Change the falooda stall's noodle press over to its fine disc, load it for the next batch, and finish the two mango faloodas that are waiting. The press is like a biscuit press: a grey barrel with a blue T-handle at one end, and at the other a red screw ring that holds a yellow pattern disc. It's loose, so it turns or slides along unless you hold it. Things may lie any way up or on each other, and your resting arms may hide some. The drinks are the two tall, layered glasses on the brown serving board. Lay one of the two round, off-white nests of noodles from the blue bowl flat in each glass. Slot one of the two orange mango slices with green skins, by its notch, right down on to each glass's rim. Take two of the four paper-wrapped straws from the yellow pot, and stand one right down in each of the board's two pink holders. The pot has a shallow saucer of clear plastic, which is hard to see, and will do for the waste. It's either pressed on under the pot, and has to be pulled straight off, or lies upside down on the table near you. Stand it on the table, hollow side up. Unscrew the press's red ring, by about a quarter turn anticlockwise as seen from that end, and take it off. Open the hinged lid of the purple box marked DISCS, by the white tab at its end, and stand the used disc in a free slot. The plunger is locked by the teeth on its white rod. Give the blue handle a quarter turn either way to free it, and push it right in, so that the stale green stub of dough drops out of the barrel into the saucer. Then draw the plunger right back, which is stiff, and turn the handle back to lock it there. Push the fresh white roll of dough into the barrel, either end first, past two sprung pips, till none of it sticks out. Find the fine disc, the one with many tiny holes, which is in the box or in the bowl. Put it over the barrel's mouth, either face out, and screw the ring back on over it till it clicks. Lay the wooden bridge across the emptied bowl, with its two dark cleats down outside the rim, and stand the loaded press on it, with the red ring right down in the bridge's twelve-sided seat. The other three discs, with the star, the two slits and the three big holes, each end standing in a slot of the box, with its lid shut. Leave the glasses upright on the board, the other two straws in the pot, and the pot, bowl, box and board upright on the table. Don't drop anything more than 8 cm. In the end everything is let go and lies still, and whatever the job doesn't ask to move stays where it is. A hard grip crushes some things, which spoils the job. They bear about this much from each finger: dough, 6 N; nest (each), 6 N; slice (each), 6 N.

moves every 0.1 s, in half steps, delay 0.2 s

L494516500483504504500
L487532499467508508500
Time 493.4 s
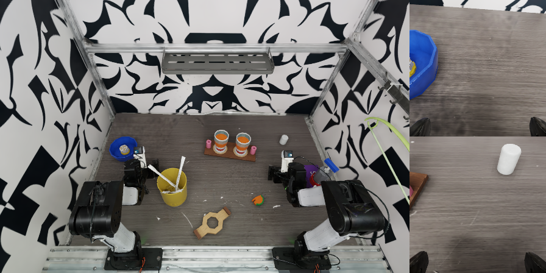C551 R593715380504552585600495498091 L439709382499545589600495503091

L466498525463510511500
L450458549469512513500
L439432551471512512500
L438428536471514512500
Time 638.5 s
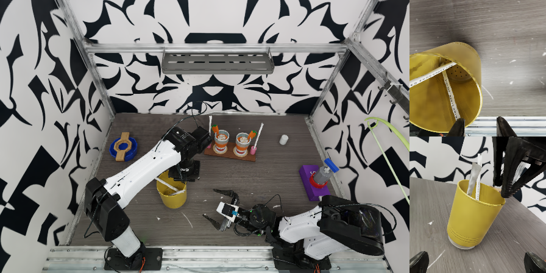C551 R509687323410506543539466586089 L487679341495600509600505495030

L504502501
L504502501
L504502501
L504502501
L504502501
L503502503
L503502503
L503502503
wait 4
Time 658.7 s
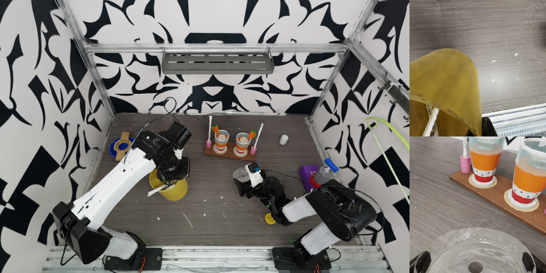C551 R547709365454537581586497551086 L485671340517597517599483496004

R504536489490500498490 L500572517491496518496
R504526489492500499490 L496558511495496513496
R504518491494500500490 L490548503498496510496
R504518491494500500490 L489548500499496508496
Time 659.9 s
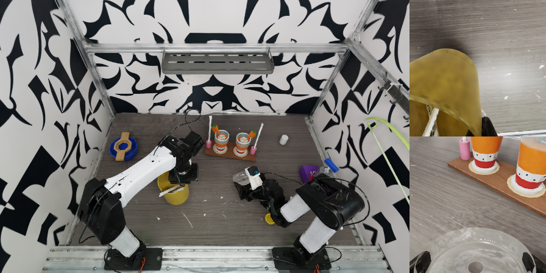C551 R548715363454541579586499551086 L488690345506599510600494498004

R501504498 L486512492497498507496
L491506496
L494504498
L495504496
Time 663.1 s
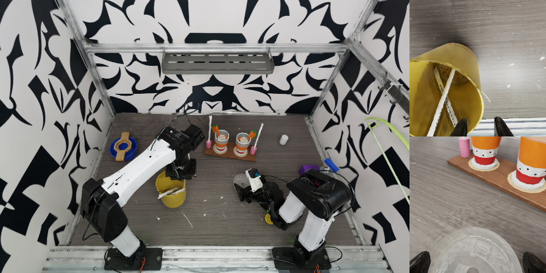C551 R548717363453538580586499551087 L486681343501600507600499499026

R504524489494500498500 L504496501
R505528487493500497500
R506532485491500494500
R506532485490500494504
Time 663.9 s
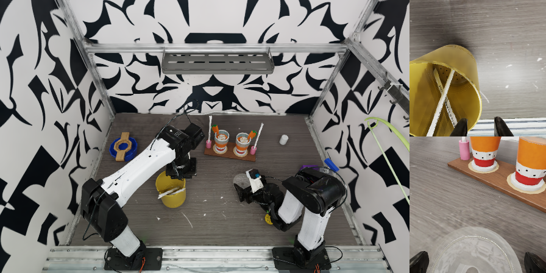C551 R548717363453536580586500551090 L486680344502600508600498499026

R508532486489500491500
R508532486490500494500
R510530487490500494500
R510530487490500492500
R507526488490500492500
R505526487490498492500
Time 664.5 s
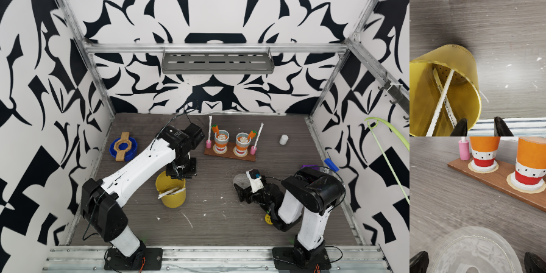C551 R548718362453536581586501550090 L486680343502600507600498499026

R508526490490500492500
R507524492492500493500
R506524491492500493500
R506524490492500493500
R506524491492500493500
R510526487485500490500 L507466509509502493500
R511528483480500485500 L513432516516504487500
R509516482480500485500 L548396547539512473500
R506504485483498489500 L576380569554520462500
R503490493489498491500 L606416579564532459500
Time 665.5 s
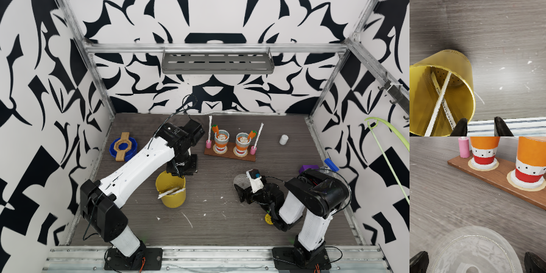C551 R549718362453539579586501550090 L488674346507599513600493498026

R499478497492498493500 L632450585568540459500
R497484492490494487500 L647484579572546460512
R499492487488490482500 L656496578577546460512
R521462532493496475500 L658488562583548456515
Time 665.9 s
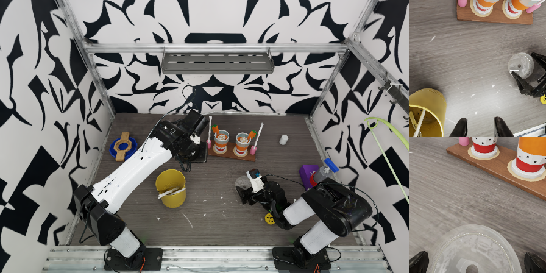C551 R550718359456548576586500551090 L503664356528589537595478480028

R545434576496502473500 L658464546590548448509
R577418604494508467500 L643442521594546443513
R592410608491508468500 L629422500597544440509
R604414585484502470485 L604412473595540441513
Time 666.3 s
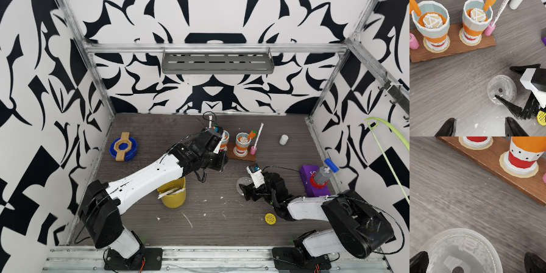C551 R556715364464559572587492549090 L523674361550570550583475451047

R612416565479500472485 L581406453591538440509
R620418540475498477480 L551412437583532445507
R620416523471498480488 L531416428575528448500
R619410498472496484482 L512416432565522451500
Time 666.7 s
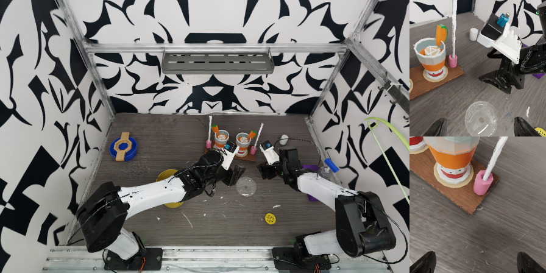C551 R576704379482572567589483543073 L538676355573539556566483426063

R617404482474494490487 L501414438560518453500
R611398461474494496482 L494460446544516466500
R605394448474494500488 L491508447532514479500
R591390435479496504491 L492548460517510494500
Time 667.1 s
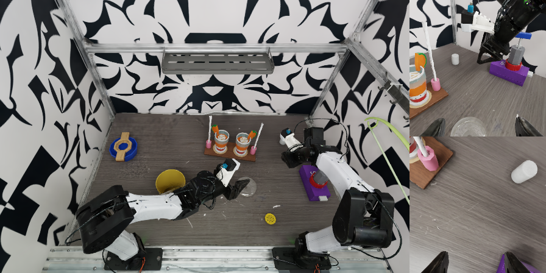C551 R599692379492585552589483542050 L540674345584514553554493416064

R581388427484496507500 L497572475507506503500
R566400423488496508500 L498556488503504503500
R554408425492496510500 L497538492504504501500
R540430432494498510500 L499514493505504498500
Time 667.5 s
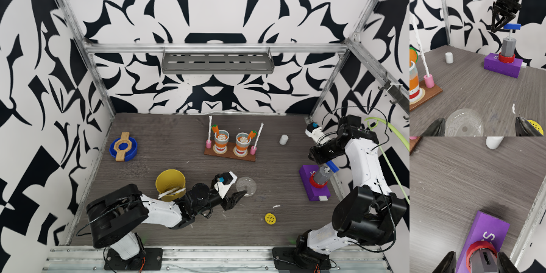C551 R617678369494592538591490540039 L539685340586512550550498414064

R532446442496500511500 L499500493506502496500
R522458461501500509500 L499494493506502496500
R517462479509500506500 L498494495506502496500
R509464499514498502500 L496496494506502496500
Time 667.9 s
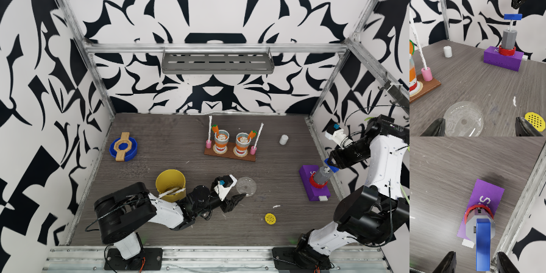C551 R626670356490595529593499538039 L539689340586514549550498413064

R506466513518498499500 L496496494504502495500
R506466524519498495500 L498498495
R508466527521498496500 L500500496
R510466528522500494500
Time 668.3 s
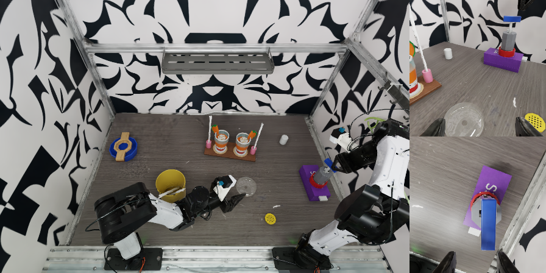C551 R627670351486596524593504537039 L538688340586512549550499413064

R510466528522500494500
R509472525519500495500
R508478518515500495500
R506484511510500496500
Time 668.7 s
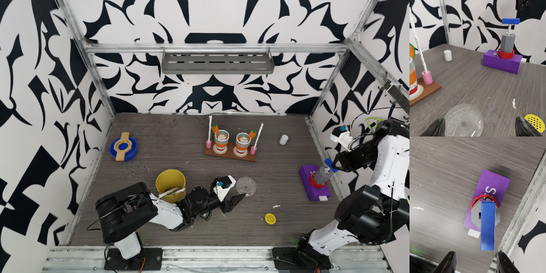C551 R627668353486595528593503538039 L538688339586511549549499413064

R502490505506500496500
R500492500
R499494497
hold
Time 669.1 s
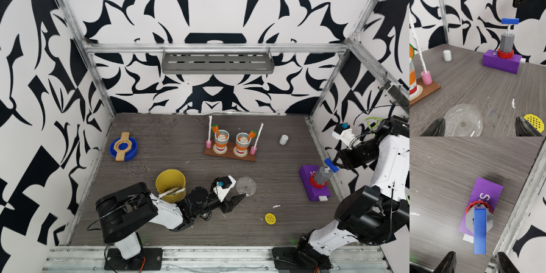C551 R628666355487594532593500538038 L539688339587511549549499413064

hold
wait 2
R507520509501500498500
R513538520505502498500
R508554523503502499500
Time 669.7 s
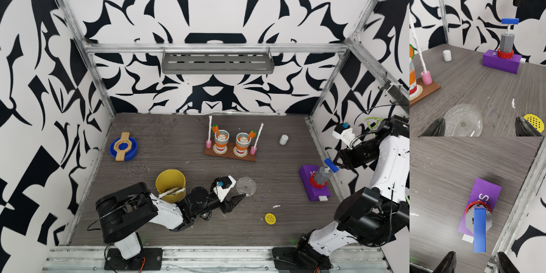C551 R628665355488593533593499538038 L539688339587511549549499413064

R497560523499500502500
R493550519
R488544513499500504500
R491530507
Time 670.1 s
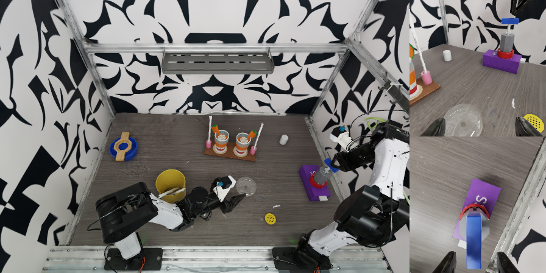C551 R629673357488593534593498538038 L539688339587511549549499413064

R493516506
R494508504
R493508501
R491510501
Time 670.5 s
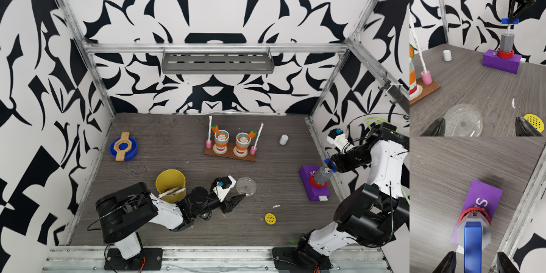C551 R628676358488593534592499538038 L539688339587511549549499413064

R491510501
R492508499
R494504500
R496502499
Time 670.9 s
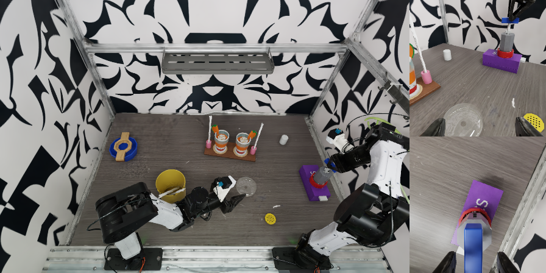C551 R628677358487593533593499538038 L539688339587511549549499413065

hold
hold
hold
hold
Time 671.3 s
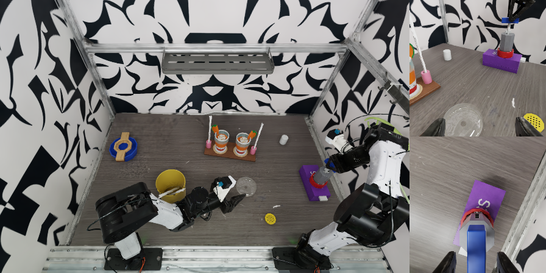C551 R627677358486593533593500538038 L539688339587511549549499413065

R500500500498500499462
R500500500498500499462
R500500500498500499485
R502500501498500499486
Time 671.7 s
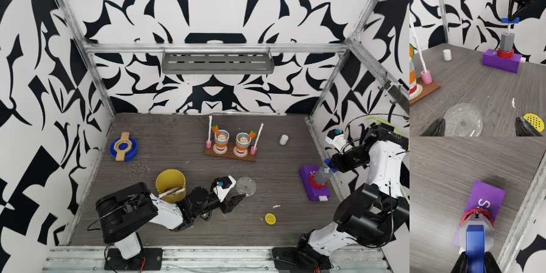C551 R627677358487593533593500538015 L539688339587511549549499413065

R503500499498500499486
hold
hold
hold
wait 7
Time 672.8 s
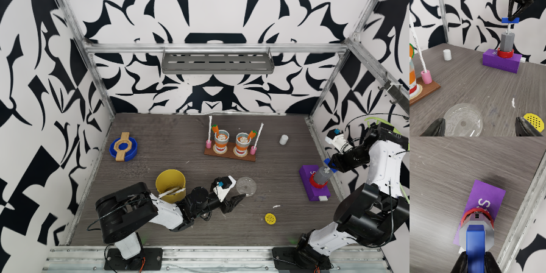C551 R627677358487594533593500538015 L539688339587511549549499413065

hold
R498478495497504501490
R496454488494510504490
R474428505501512498490
R451418519506512496490
R399448526501506498490
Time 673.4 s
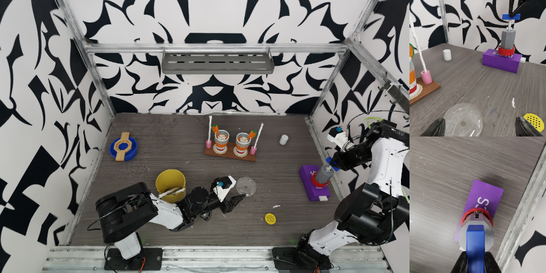C551 R628672358488594532593500536015 L539688339587511549549499413065

R368474522496506500490
R350496509493506501490
R351500500495510502490
R359502486497512501490
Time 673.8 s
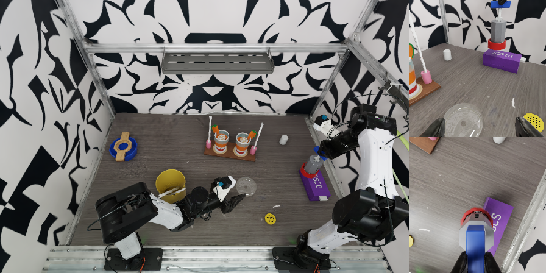C551 R610665364489594532592498540015 L539688339587511549549499413065

R362502483502514501490
R365502471504514500490
R368500464508514501490
R374498454510512502490
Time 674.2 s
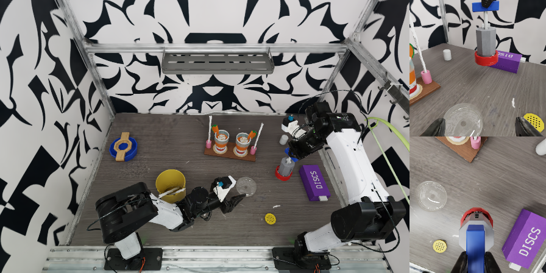C551 R583666361487596526590500544015 L539688339587511549549499413065

R379496447511510504490
R401496447512508507490
R417496449512508507490
R441496459512508507490
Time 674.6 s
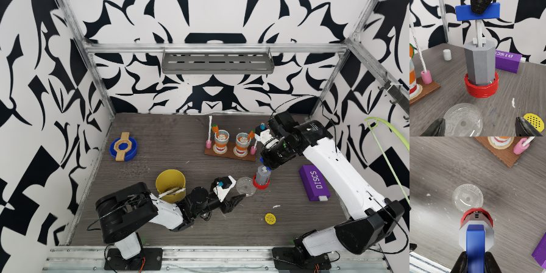C551 R559667351486596526587500549016 L539688339587511549549499413065

R455494467513504505490
R476494486511506504490
R494494500511508504490
R504494510509508504490
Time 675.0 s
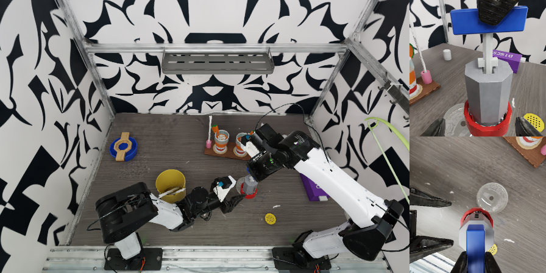C551 R547667342483595526586501552015 L539688339587511549549499413065

R506494511509506504490
R506494511509506504490
R504494510509506504490
R504494510507504503490
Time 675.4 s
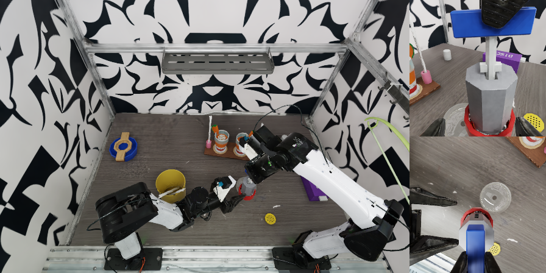C551 R546667341483595527586501551016 L539688339587511549549499413065

R503494510506504502490
R501498507
hold
hold
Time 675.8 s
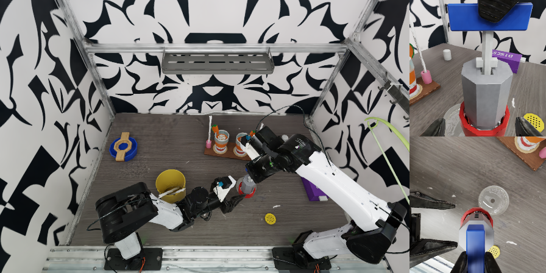C551 R547666342482594530587500549016 L539688339587511549549499413065

hold
hold
L517504505502498501500
L535508510504496500500
L548504519
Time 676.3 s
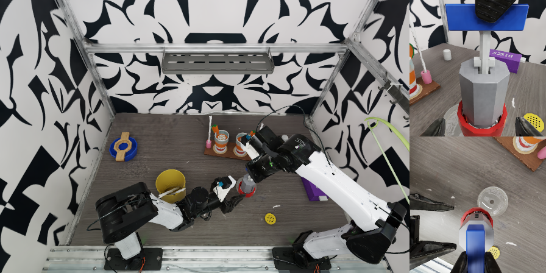C551 R547667343483593531587500549016 L539688339587512549549499413065

L553486530507496494500
L545468538508496490500
L540466535508496490500
R495500496 L526470526507498492500
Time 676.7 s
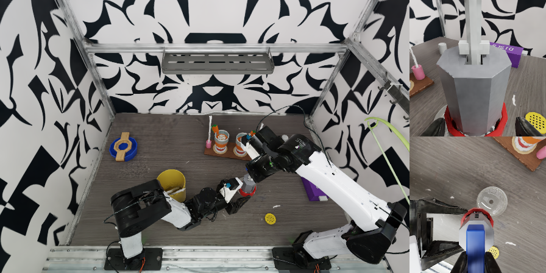C551 R547667343484593532588499548015 L545694340586515549549500413065

R491500496 L517472516507498494500
R490500498 L509476510507500494500
R494500500 L507480509504500495500
R496500500 L507480509504500495500
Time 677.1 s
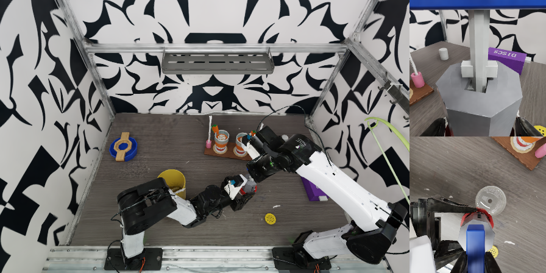C551 R548667343484594531588499548015 L548692343586513550550500413065

L507480509504500495500
L505484509
L502490505
L500494504
